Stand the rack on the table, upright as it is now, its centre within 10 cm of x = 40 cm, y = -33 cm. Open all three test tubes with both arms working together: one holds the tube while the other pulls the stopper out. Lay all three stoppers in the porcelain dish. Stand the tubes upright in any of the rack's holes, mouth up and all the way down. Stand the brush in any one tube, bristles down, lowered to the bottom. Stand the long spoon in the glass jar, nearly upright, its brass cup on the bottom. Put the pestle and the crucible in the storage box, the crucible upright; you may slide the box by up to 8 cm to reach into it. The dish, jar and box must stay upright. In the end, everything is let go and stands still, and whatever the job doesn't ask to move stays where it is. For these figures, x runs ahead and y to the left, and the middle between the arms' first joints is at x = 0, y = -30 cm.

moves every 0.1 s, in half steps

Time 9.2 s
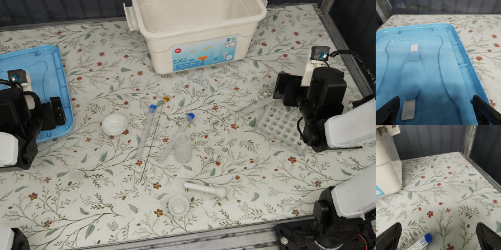C557 R568657390507536593599504490091 L401667378476547585597507523092

R479504494493498509500
R455508487488498519500
R412502472479492528500
R379490463474488535500
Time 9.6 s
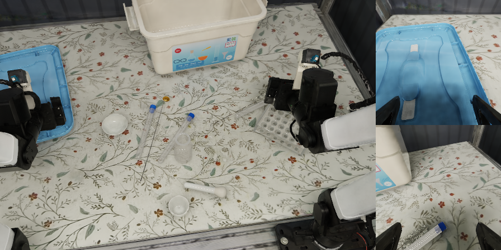C557 R559658387500543590599511495091 L401667378476547585597507523092

R367484445468488535500
R373490430460490532500
R390502405453496523500
R403508391450498517500
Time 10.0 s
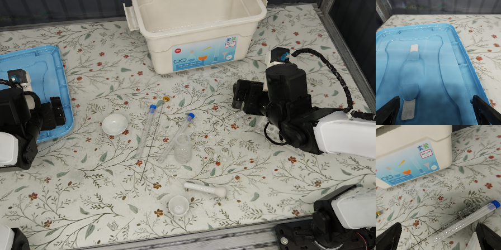C557 R535654376481555581596526505091 L401667378476547585597507523092

R419504378453502509472
R432500372455504503472
R446494367462504494485
R456488368469504487500
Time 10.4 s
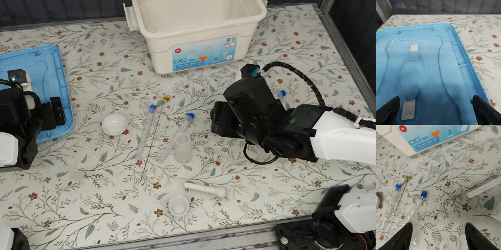C557 R517653355472569567595530509063 L401667378476547585597507523092

R462484373480504480500
R467480382490504477500
R460492387501498472500
R454500390507494469500
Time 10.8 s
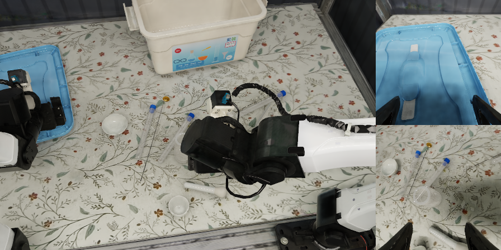C557 R504650333472576559596521518063 L401667378476547585597507523092

R445516395513488469500
R436526400519486472500
R450534420519488476500
R462534440516488480500
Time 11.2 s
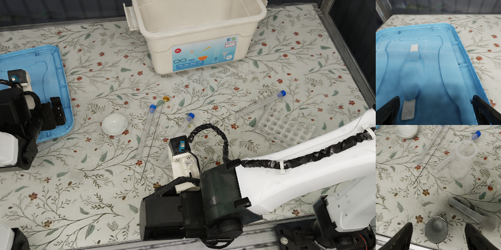C557 R492657313475577558594506533063 L401667378476547585597507523092

R485514474513496487500
R498496498513502493500
R505486509510504497500
R507486511510504497500
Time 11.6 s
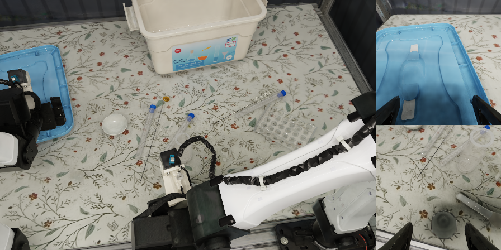C557 R490659311476577559594503534063 L401667378476547585597507523092

R509488509511504495500
R509488509511504495500
R507492507509502495500
R508498505505502494500
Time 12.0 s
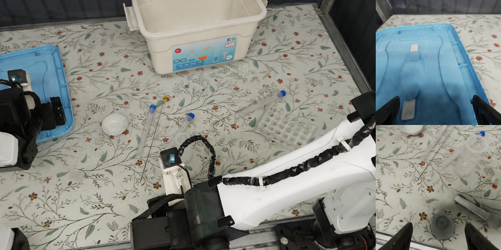C557 R490658311477575562594502533063 L401667378476547585597507523092

R506500505
hold
hold
hold
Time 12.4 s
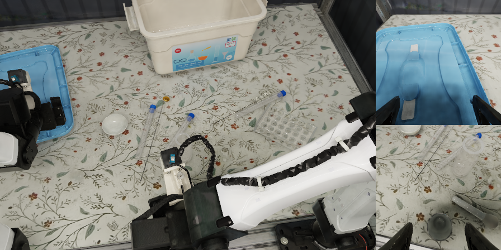C557 R491658312478575563594500533063 L401667378476547585597507523092

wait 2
R496524496500498502500
R493548493500496504500
R497568494
R503576494
R499556494500496500500
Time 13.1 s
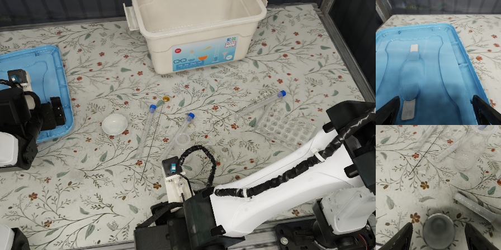C557 R491667312479575563594499533063 L401667378476547585597507523092

R494538495
R494520495
R500514496
R506512497
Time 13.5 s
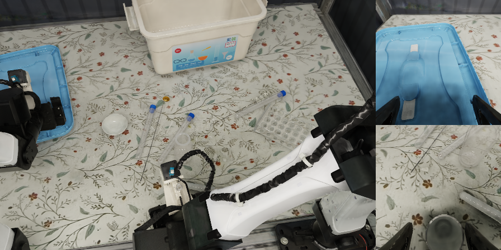C557 R490669311477575562594501533063 L401667378476547585597507523092

R508512499
R510512499
R510512499
R506508499
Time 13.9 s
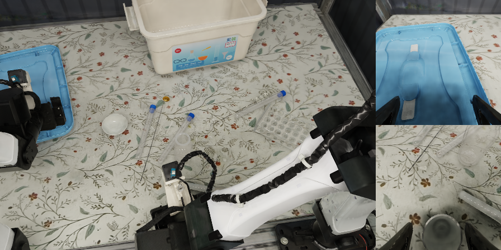C557 R491670311477575562594501534063 L401667378476547585597507523092

R502504498
hold
hold
R502502500498500500466
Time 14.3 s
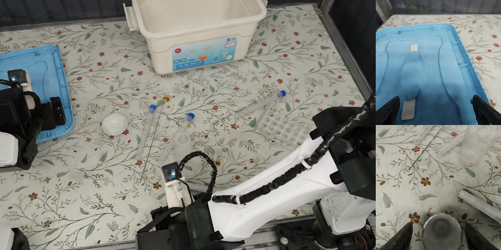C557 R491670311477575562594500534054 L401667378476547585597507523092

R502500500498500500466
R500500500498500500483
R500500500498500500486
R500500500498500500486
R500500500498500500486
R502474500
R504448498498500498490
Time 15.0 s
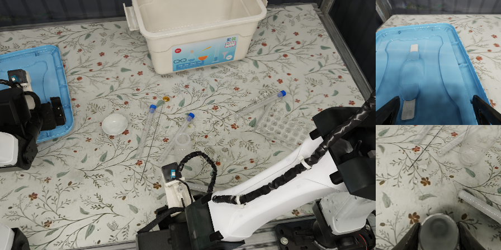C557 R491670311478575562594499535043 L401667378476547585597507523092

R494416519495498493490
R480390540489496491490
R471386579483500492490
R474394610481502490490
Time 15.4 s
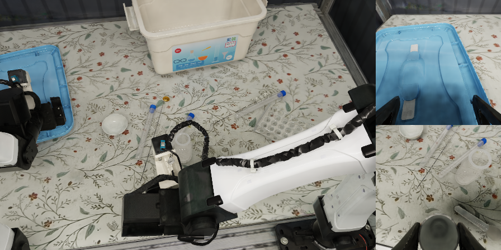C557 R487655320480578559595499533043 L401667378476547585597507523092

R483406623479500492490
R483410621478496496490
R485414619480492500490
R485416619481490504490
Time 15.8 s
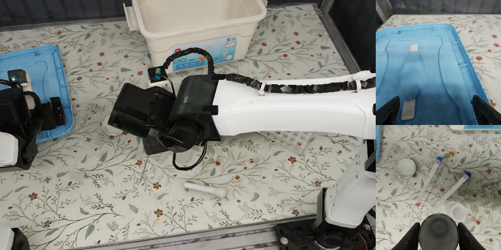C557 R485640343483583554596503526043 L401667378476547585597507523092

R489424621483486508490
R490428624485484510490
R496428626490482515490
R496426628496478518490
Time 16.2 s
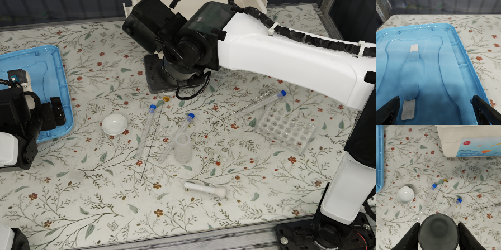C557 R487628367479584549596509526043 L401667378476547585597507523092

R500428629502474518490
R502428633506472521490
R505432635512468521490
R509434640516466522490
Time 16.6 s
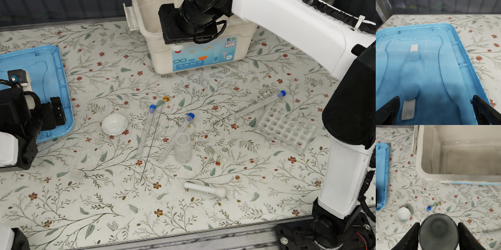C557 R492620390470582549594515532043 L401667378476547585597507523092

R513440642522460519490
R510442646530456519490
R514454648536450516490
R514462650545444515490
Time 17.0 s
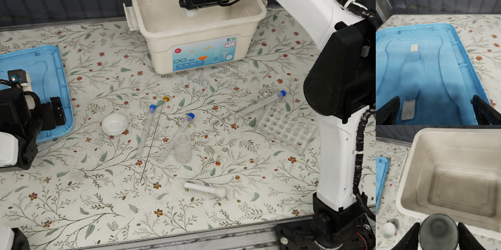C557 R500618414460576551587515546043 L401667378476547585597507523092

R508482648549442511490
R505500639553442508490
R491522616548448505490
R483534599542454505490
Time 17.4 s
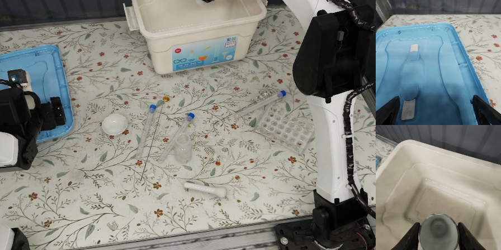C557 R506628435451570551576507564043 L401667378476547585597507523092

R469542577532466503490
R463546562524474503490
R459550548516482502490
R459554544512488501490
